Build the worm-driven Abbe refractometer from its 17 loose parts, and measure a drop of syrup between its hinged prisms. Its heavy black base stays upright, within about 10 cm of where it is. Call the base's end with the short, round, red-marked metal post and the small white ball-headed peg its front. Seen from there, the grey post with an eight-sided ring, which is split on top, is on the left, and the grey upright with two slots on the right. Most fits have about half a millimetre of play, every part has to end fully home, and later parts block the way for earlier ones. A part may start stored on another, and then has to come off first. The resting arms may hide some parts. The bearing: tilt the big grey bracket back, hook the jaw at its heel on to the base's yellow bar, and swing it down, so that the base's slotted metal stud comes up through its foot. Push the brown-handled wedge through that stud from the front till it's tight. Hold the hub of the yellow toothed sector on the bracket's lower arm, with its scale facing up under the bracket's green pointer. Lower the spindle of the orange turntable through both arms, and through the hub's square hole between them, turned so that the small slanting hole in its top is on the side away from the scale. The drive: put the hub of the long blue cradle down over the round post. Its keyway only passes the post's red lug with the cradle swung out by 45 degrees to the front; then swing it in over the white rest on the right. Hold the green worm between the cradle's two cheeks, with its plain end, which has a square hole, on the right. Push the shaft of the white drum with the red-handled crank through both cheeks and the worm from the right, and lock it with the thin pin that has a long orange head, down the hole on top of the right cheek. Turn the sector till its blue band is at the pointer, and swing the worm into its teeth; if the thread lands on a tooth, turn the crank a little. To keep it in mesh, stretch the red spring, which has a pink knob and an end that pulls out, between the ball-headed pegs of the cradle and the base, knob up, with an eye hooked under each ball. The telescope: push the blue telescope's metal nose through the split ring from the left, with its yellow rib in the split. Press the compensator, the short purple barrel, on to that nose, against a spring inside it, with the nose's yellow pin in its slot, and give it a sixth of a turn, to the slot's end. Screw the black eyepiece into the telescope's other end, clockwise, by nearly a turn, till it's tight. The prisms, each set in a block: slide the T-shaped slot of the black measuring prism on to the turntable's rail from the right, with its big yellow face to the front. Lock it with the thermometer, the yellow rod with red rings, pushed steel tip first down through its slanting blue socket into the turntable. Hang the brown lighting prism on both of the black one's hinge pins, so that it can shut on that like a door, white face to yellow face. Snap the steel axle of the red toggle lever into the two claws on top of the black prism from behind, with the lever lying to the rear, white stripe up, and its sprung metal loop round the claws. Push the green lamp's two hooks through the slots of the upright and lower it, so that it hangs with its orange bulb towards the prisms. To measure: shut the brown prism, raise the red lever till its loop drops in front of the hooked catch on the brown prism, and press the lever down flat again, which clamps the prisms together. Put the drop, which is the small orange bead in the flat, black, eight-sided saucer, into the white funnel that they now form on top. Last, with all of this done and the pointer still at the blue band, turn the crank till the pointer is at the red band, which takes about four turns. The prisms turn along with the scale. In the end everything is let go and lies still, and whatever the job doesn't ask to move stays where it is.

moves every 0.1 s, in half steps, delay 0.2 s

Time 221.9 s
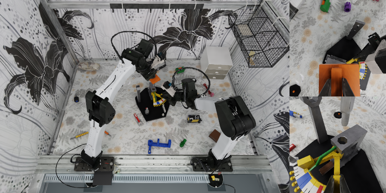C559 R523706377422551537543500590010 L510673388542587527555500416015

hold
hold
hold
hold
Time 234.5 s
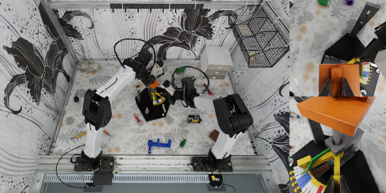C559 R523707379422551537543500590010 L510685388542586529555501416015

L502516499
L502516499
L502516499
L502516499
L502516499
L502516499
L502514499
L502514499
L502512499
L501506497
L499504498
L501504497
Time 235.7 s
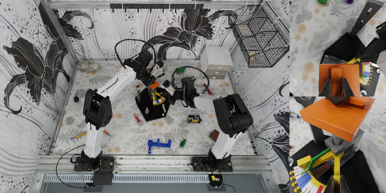C559 R523707379422551537543500590010 L510687388541587528555501416015

L501504497
L499504498
L499504498
L501504497
L501504497
L499504498
L501504497
L497506499
L496506502499498498490
L496506502
L498504501
hold
L500496500
L500494500
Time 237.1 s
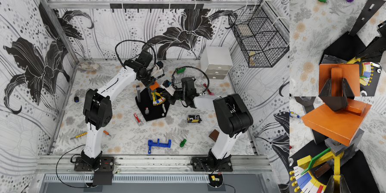C559 R523707379422551537543500590010 L510688387541587527555500417015

L500492500
L500492500
L500492500
L502492499
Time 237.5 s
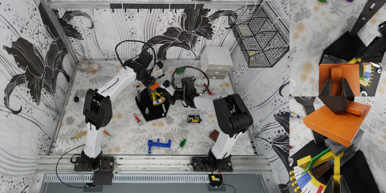C559 R523707379422551537543500590010 L510689387541587527555500417015

L502492499
L502492499
L500492500
L500492500
L502492499
L502492499
L502492499
L502492499
L502494499
L500492500
L500494500
L502494499
L502494499
L502494499
L500492500
L500494500
L502494499
L502494499
L502494499
L500494500
L500494500
L502494499
L502494499
L502494499
L500494500
L500494500
L502494499
L502494499
L502494499
L500494500
L500494500
L502494499
L502494499
L500494500
L500494500
L502494499
L502494499
L502494499
L500494500
L500494500
L500494500
L502494499
L502492499
L502492499
L502492499
L502492499
L502492499
L500492500
L500492500
L500492500
L500492500
L500492500
L500492500
L500494500
L500494500
L501496502
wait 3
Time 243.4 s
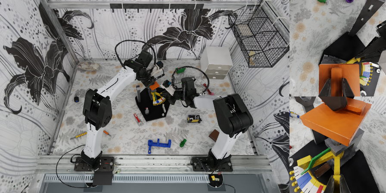C559 R523707379422551537543500590010 L510688387542587528555500417015

L501502502
L499506503
L499510503
L499514503
L499518503
L499522503
L498522501
L498518501
L498514501
L498516501
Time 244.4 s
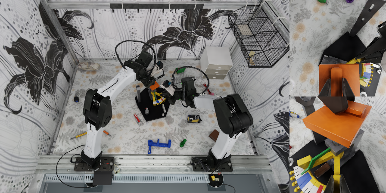C559 R523707379422551537543500590010 L510689388542586528555500417015

L497516499
L497516499
L497516499
L497514499
L497514499
L497512499
L498508501
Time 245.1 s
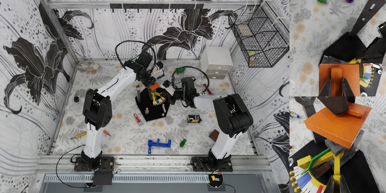C559 R523707379422551537543500590010 L510689388542587528555500417015

L498508501
L498508501
L498506501
L498506501
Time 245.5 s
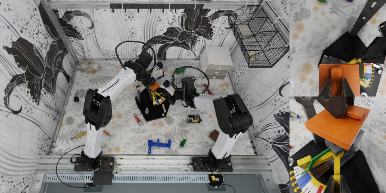C559 R523707379422551537543500590010 L510690388542586528555500417015

L497506499
L497506499
L497506499
L498506501
L498506501
L498504501
L498504501
L498504501
L498508501
L498512501
L498516501
L498518501
L498518501
L498516501
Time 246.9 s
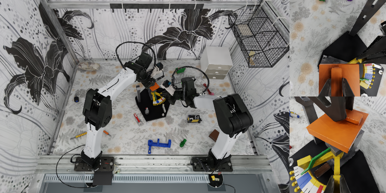C559 R523707379422551537543500590010 L510692387542586527555500417015

L498516501
L498514501503500501490
L498512501
L498510501
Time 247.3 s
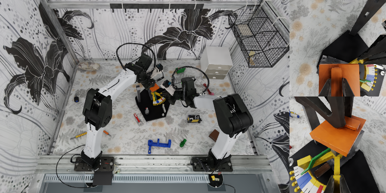C559 R523707379422551537543500590010 L510693388542586528555500417015

L498508501
L498508501
L498508501
L498508501
L498508501
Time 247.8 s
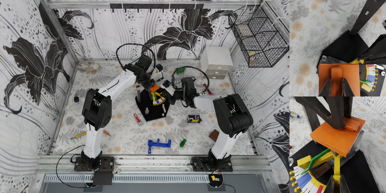C559 R523707379422551537543500590010 L510694387543586528555500416015

L498508501
L498508501
L499508503
L499508503
L499508503
L499508503
L499508503
L497506504
L499512503
L500516500
L500520500
L501524502
L499528503
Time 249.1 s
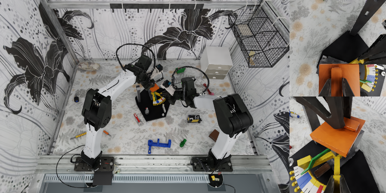C559 R523707379422551537543500590010 L510694387543586529555500417015

L499532503
L499532503
L499532503
L501530502
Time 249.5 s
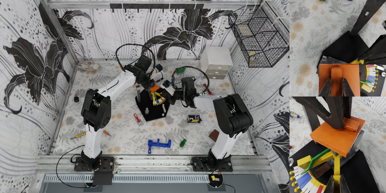C559 R523707379422551537543500590010 L510694387544585530555501417015

L501532502496500505490
L501530502496500505490
L501530502496500505490
L499532503496500505490
L501530502496500505490
L501530502496500505490
L499530503496500505490
L499530503496500505490
L499530503496500505490
L499532503496500505490
L499530503496500505490
L499530503
L499520503
L498510501497500504490
L498510501
L498510501
L498510501
L498512501
L498510501
L498510501
L500500500
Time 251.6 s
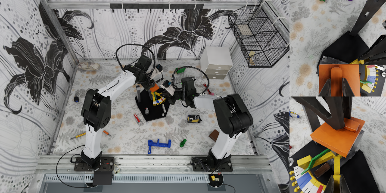C559 R523707379422551537543500590010 L510695387543586529555500417015

L499494498
L499494498
L497494499
L499494498
L499494498
L499494498
L497494499
L497494499
L499494498
L503494501501510502490
L504494503501518502490
L504494498500510500490
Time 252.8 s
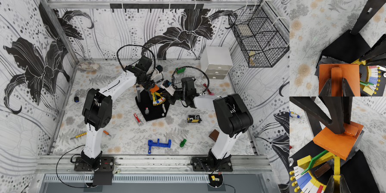C559 R523707379422551537543500590010 L510696388542586529555501417015

L504494491502500499490
L501494493502488499490
L494494494501480497490
L493492499501484497490
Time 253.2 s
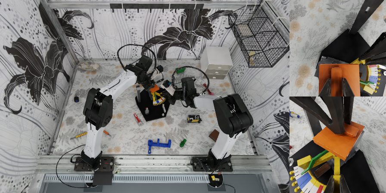C559 R523707379422551537543500590010 L510696388542586527553501415015

L491492505501492497490
L495488503502500499490
L499488498502506499490
L499488498
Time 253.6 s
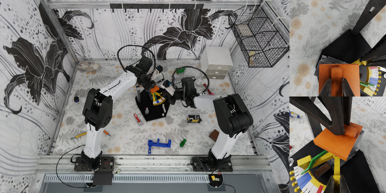C559 R523707379422551537543500590010 L510696388541586529557501418015

L499488498
L499488498
L497488499
L498488501
L497488499
L499488498
L498488501
L497488499
L499488498
L497488499
L498488501
L497488499
L499488498
L500488500
L498492501
L499496498
L499500498
L500502500
L500506500
L500510500
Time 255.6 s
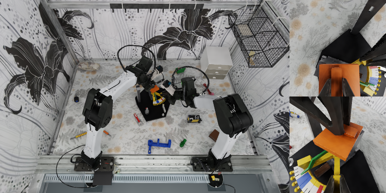C559 R523707379422551537543500590010 L510696387541586529556501417015

L499510498
L500510500
L500508500
L499506498
L499506498
L499508498
L499506498
L499506498
L500506500
L499506498
L499506498
L499506498
L499506498
L499506498
L500506500
L500506500
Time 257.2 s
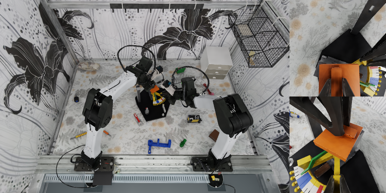C559 R523707379422551537543500590010 L510697387542586529556501417015

L500506500
L500506500
R500500500500500500514 L500506500
R500500500500500500511 L500506500
R500500500500500500509 L500506500
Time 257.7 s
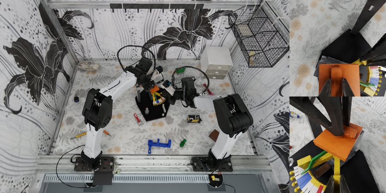C559 R523707379422551537543500590011 L510697387542586529555501417015

L500506500
R514492497 L500506500
R525486491 L500506500
R532482487 L500506500
R528484485 L500506500
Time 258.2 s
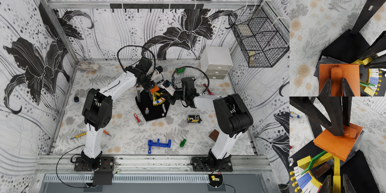C559 R523707379422551538543500590021 L510697387542586529555501417015

R524488482 L500506500
R520494478496496500500 L500506500
R521496475494496501500 L500506500
R519494476494496501500 L500506500
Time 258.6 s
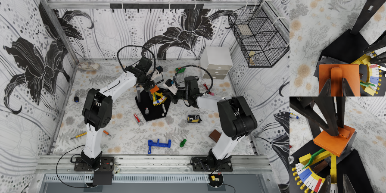C559 R527704379423550540545498589021 L510697387542586529555501417015

R517492477494496501500 L500506500
R517494477494496501500 L500506500
R515496478494496501500 L500506500
R512500480494496501500 L500506500
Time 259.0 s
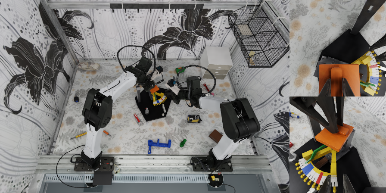C559 R530702377424550540545498589021 L510697387542586529555501416015

R507502483495496503500 L500506500
R504504482495496503500 L500506500
R503502485495496503500 L500506500
R504500486 L500506500
